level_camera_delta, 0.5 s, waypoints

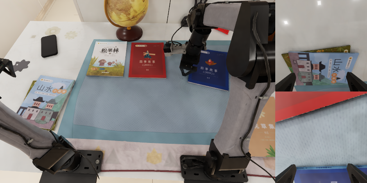R 204 515 442, -3 100 3, 31 -2 95, 92. L -497 440 298, 0 100 1, 16 -1 99, 92. Camera 545, -2 86 51, 100 2 0

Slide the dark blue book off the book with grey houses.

R504508500497502494501 L500500500499500501501
